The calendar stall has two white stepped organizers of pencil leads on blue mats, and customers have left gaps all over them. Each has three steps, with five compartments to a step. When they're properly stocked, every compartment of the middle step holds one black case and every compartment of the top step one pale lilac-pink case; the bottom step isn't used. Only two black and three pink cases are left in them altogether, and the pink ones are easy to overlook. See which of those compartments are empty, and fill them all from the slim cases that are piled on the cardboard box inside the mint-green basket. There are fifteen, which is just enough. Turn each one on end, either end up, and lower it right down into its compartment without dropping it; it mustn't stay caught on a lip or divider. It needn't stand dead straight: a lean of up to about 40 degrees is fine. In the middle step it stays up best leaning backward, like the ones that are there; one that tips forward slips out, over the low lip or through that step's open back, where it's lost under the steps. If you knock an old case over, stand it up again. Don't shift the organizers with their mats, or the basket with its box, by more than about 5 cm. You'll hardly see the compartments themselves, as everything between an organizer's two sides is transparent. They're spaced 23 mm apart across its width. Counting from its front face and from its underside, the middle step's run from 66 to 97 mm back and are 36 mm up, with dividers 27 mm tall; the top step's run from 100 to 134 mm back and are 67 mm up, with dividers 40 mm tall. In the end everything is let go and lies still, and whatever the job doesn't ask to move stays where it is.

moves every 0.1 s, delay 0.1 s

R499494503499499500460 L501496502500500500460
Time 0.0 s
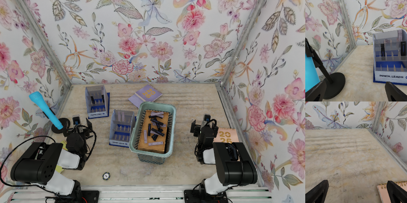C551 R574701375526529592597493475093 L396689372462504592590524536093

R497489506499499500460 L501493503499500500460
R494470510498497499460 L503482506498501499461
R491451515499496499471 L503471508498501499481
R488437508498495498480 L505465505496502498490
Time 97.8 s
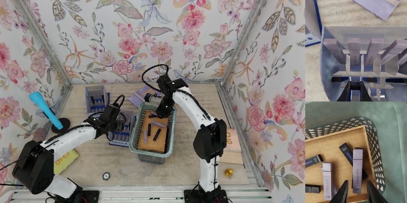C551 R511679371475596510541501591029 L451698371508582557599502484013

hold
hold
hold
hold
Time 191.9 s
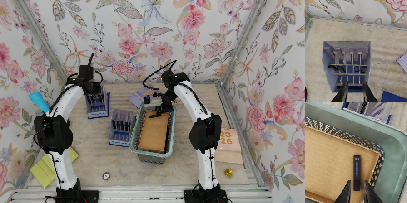C551 R506678373455589493483499599021 L416678418490579560599501515022

R500502500 L501501497
L501501498
hold
hold
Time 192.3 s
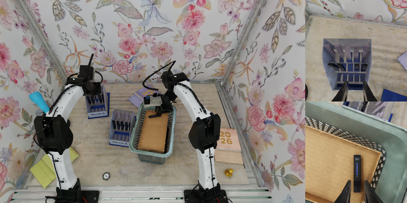C551 R506678373455589492483500599021 L416679417490581558599502515022

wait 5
R499502500
R499503501500499501500
R498507502
R498511502500499502500
R498512501
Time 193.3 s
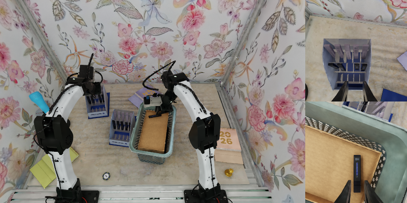C551 R506679373455589492483500599021 L416678417490580559599502515022

R498511500
R497504501502499503500
R497500501503499503500
R497496501503499503500
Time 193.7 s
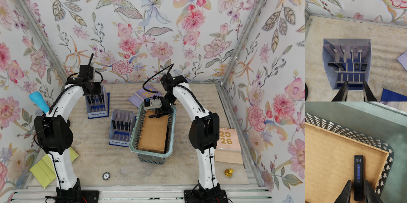C551 R506683373455589490483503599020 L416678417490580559599502515022

R498496500503499503500
R499496500503499502500
R499496500503499502500
R499496501503499502500
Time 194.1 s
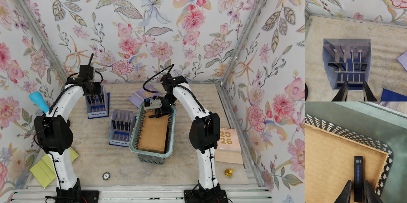C551 R506683373454588490483502598020 L416678417490580559599502515022

R499496500
R499496500
R500496500
R500496500
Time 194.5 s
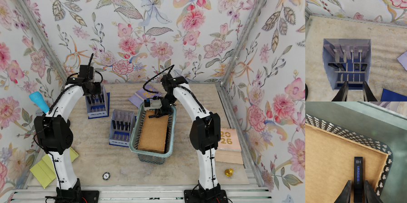C551 R505683373454588491482500598020 L416678417490580559599502515022

R500496500
R500497500
R500497500
R500497500
R501498499
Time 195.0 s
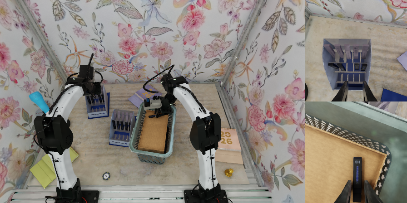C551 R505683373453588492482499598020 L416678417490580558599502515022

hold
hold
hold
hold
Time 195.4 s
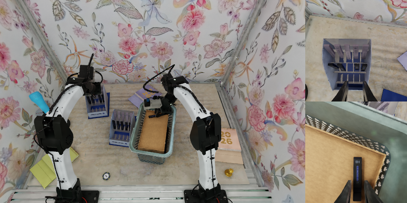C551 R505682373453588492482499598020 L416678417490580559599502515022

hold
R501500499499500499488 L505499499500504499512
R501500500499501499488 L510499498500507498512
R500497500499500499495 L522497495501515495507
R500494500 L533495491501522492500
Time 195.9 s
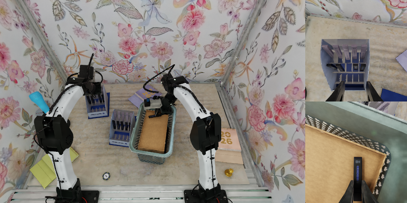C551 R505682373453588492482500598012 L417678417493580559599500511034

R500479502503500501500 L542491485503529490500
R499468503505500503500 L548482481505533489500
R493457507508503508500 L550471477509535488500
R487451510510505513500 L551464477512536487500
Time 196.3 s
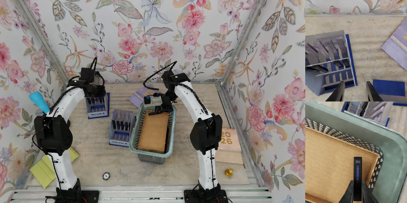C551 R505673374450587497482493598012 L429681414517581557598490485034

R474461518507510521500 L550463473513536487500
R462469527505514529500 L549464471514537487500
R454478532501514535500 L548465467515537487500
R451484533499513538500 L547464464516537486500
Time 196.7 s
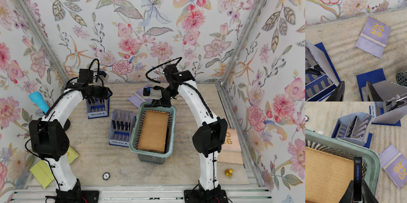C551 R498664377433574507495487599012 L442675407545572554587480454034

R452480527498509540500 L545461461517536485500
R455473519498505541500 L543459459518536485500
R461463506499499541500 L539457455520536484500
R466458496500495540500 L537456452521535484500
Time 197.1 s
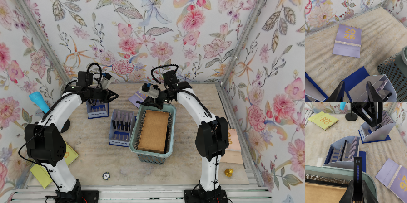C551 R487666382413548509509497600012 L453668398569558544565478427034

R474460482499490536500 L533456448521535483500
R479463473499486532500 L531455447522534483500
R485468473501486525500 L527456445523533482500
R489472476503487519500 L523458443523533481500
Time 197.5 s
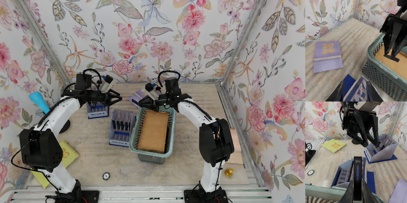C551 R482660376402520500501506600012 L462659386587540529538484409034

R492476485505491513500 L523464448520528483500
R493481492505495508500 L524468455518524485500
R494486496505497505500 L528478467513517489500
R494491497504499503500 L530484478510512492500
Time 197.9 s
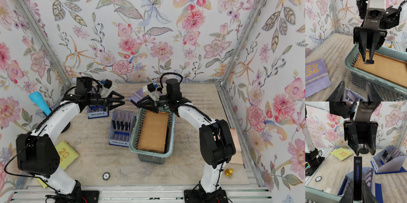C551 R481656372401511493494504600012 L469653375596525513515494401034

R494494498503499502500 L524488486506507495500
R495496498503500502500 L517490490504504496500
R495497499 L507492493502502497500
R498498500 L502495494
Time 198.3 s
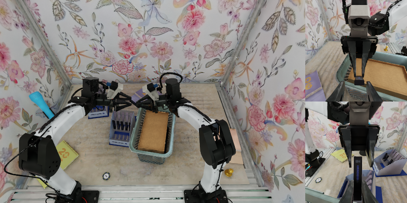C551 R480655371401509492492503600012 L477651373597521509509499400034

R499498502 L499497494
R500500502 L499498493
L499499493
R500501502 L499499492
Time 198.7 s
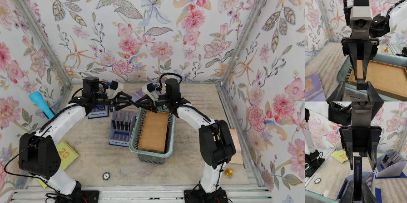C551 R480654372401508492492501600012 L477651374597520509509499400034

R500502502 L499497493
L499494494
L499493495
L499495496
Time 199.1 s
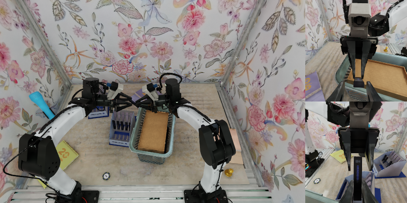C551 R480654372401509493493501600012 L476650373597520509509499400034

L500499497
hold
L500502499
hold
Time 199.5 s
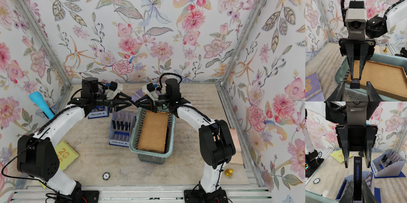C551 R480654372401509493493501600012 L476650372598520509509500400034

hold
L500501500499500500475
L500501500499500500475
L500501500499500500488
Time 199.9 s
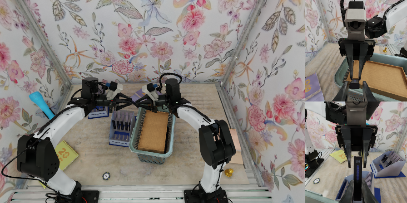C551 R480654372401509493493501600012 L476650372598520508509500400013

hold
hold
hold
R500501500499500499522
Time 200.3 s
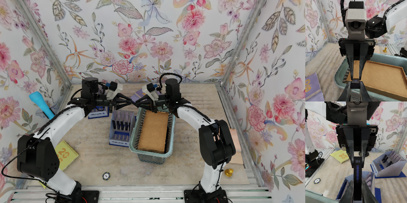C551 R480654372401509493493501600012 L476650372598520508509500400013

R500500500499500499522
R500500500500500500514
R500498500
R500497500
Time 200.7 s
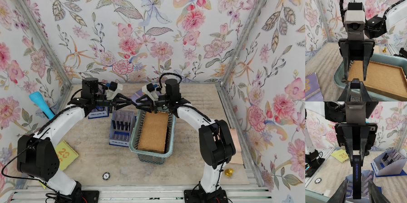C551 R480655372401510493493503600034 L476650372598520508509498400013

R500497500
R505496501
R509496501
R520494503501502500500 L495499501
R530491504500505499500 L490499501
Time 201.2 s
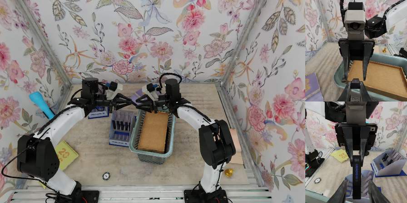C551 R481655372401510494494502600034 L476650372598520508508498400013

R538488506498511496500 L481499512497494503500
R540488506496515495500 L473499524495489506500
R539492505494520493500 L467503547490478511500
R539498507493523491500 L465512566484469516500
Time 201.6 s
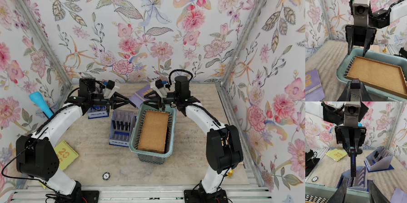C551 R493648374401512508508501600034 L471648376596523514515495401013

R540503508491525490500 L461526575478462520500
R542505508491526490500 L454534578474457521500
R545509505490526490500 L443537572473453521500
R546511503490526490500 L435536567474451520500
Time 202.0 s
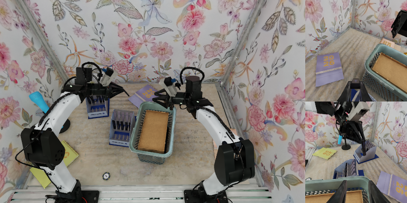C551 R505646376407521531533503595034 L461652398581543539550483415013

R547512500490527490500 L427535558475450520500
R548513498490527490500 L422535553477449520500
R549515495489527490500 L416534543479449520500
R550516493489527491500 L412533535480448519500
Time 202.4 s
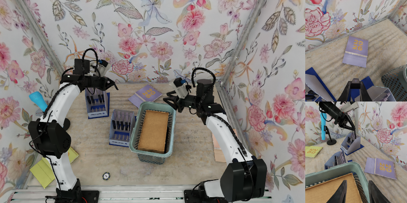C551 R519645374421531553556502583034 L443659415549565558584481450013

R551519489488527491500 L409531525482449519500
R551521486488527491500 L408528518485450520500
R550521483489526491500 L420532509488457518500
R548522482489525492500 L433535504490465516500
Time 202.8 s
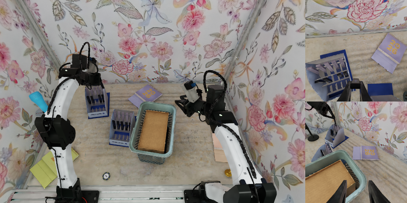C551 R533647370440541569576500565034 L421665423511578562599491493013

R539521485490520494500 L453543501493476511500
R530519488490516495500 L468551501495484508500
R519516494492510498500 L478554502497490506500
R511514497493507499500 L483535506504493505500
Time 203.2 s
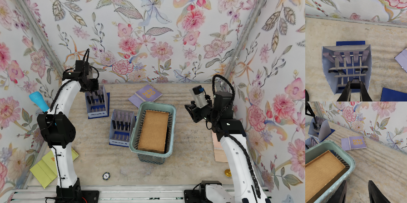C551 R543650365455548575585498552034 L413685419496586550600499510013

R507511499495504500500 L485509512510495505500
R505509500496503501500 L486495514512495504500
R503507500497502501500 L487482514512495504500
R503507500497502501500 L487484510509496504500
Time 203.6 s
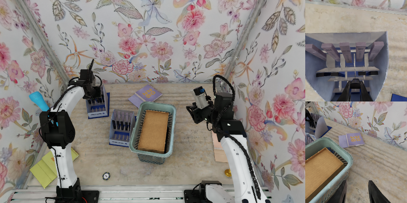C551 R544651365457550575586499550034 L413692421495585553599499511013

R503505500498502501500 L487485507507496504500
R502504500 L487485506506496504500
R501502500 L487485506506496504500
L487485506506496504500
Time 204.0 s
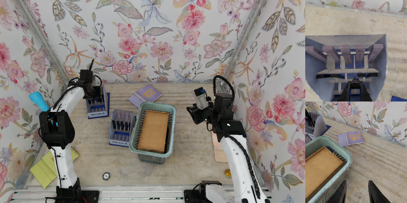C551 R544653365458551575587501549034 L412692421495584554599499511013

L488487505505496504500
L491491502503497502500
L494496500
L498501499
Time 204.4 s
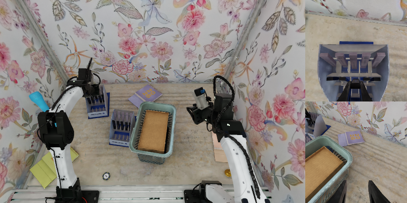C551 R544653365458551575587501549034 L409688423490581558599501514013

L500502498
L501503498
L502503498
L502502498
L502503498
L501502498
L501502499
L502502499
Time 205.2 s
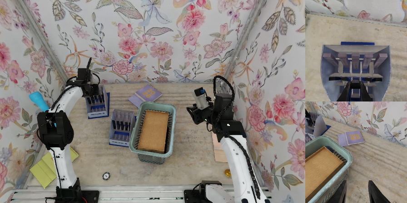C551 R544652365458551575587501549034 L409688423490581558599501515013

L501502499
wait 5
L501503501
L501504501
L501509501
L501513501
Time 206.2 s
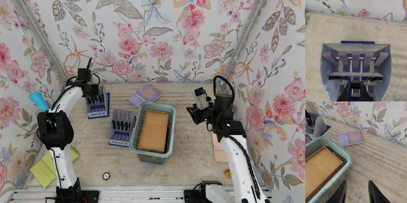C551 R544652365458551575587501549034 L409689422490582557599502515013

L501516501
L501514503
L501512504
L501510504503500500500
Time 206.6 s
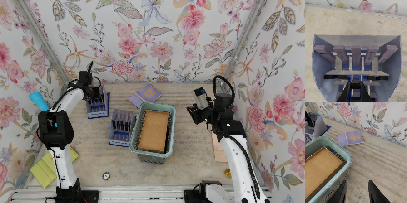C551 R544652365458551575587501549034 L409695421490583555599502515013

L502508503504500500500
L502507502504500500500
L502502502504500500500
L502500502503500500500
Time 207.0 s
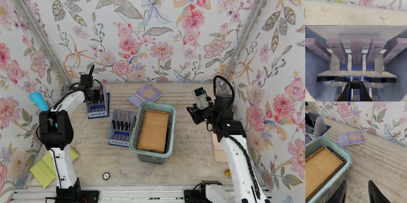C551 R544652365458551575587501549034 L409698420490583556599502515013

L502500502
L502500502
L502500502
L502500502
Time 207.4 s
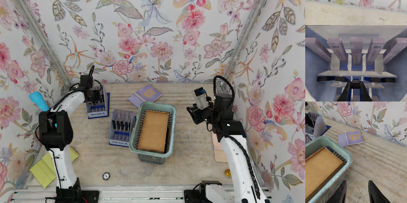C551 R544652365458551575587501549034 L409698420490582556599502515013

L502500502
L501500501
hold
hold
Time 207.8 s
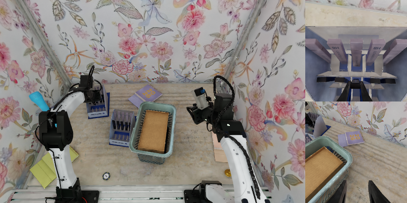C551 R544652365458551575587501549034 L409698420490582557599501515013

hold
hold
L501500500500500500509
L501500500500500500509
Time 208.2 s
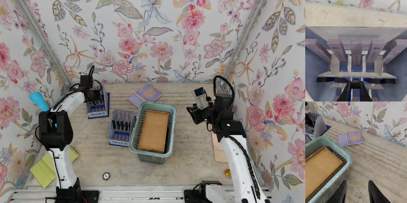C551 R544652365458551575587501549034 L409698420490582557599501515015

L501500500500500500506
hold
hold
hold
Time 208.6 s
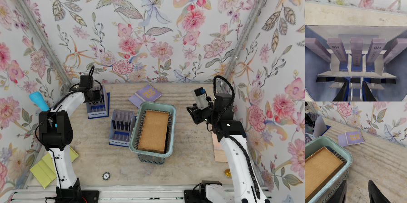C551 R544652365458551575587501549034 L409699420490582557599501515021

L501497500
L501495499
L501488498
L501480496
L502461491
L503442488
L508427479503502501500
L512424468503504501500
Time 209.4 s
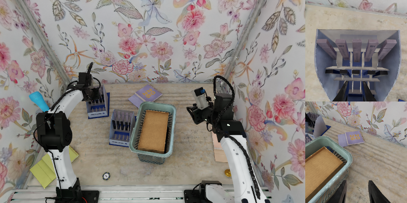C551 R544652365458551575587501549034 L410687418490581558599501515021

L517437453502506501500
L519449446501507501500
L519463441500508501500
L519473440499509501500
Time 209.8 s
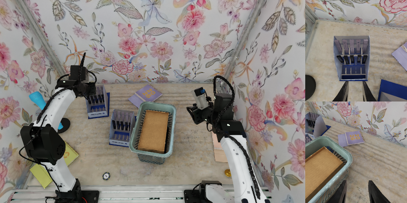C551 R544652365458551575587501549034 L416665403494576564600500510021

L517480441499510502500
L516482441500510502500
L514484441501510501500
L513487441501510501500
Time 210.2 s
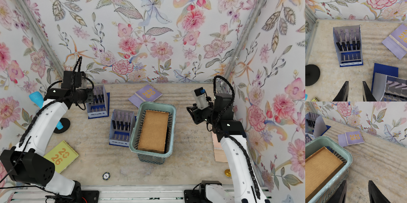C551 R544652365458551575587501549034 L421656384499574567600500501021

L511492443501510501500
L510496446501509502500
L507502458499508502500
L505505470498506502500
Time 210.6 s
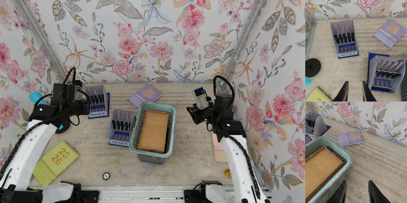C551 R544652365458551575587501549034 L424651366505570571600500493021

L502507485497504502500
L502510494496503502500
L502508498497503502500
L502507499497503502500
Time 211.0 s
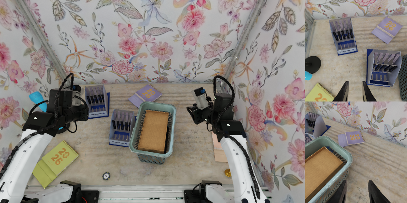C551 R544652365458551575587501549034 L424651363506570571600500492021

L502506499497502501500
L502506499498502501500
L501505499498502501500
L501505500
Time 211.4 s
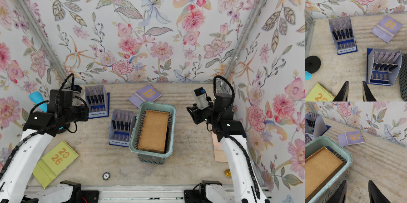C551 R544652365458551575587501549034 L424652362506571570600501491021

L501502501
L500502501
hold
hold
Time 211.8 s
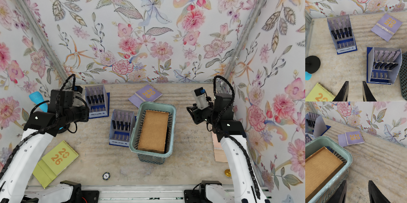C551 R544652365458551575587501549034 L424653362507572570599501489021

hold
hold
hold
hold
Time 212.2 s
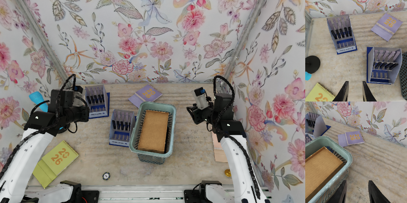C551 R544652365458551575587501549034 L424653362507572569599501489021

hold
hold
hold
hold
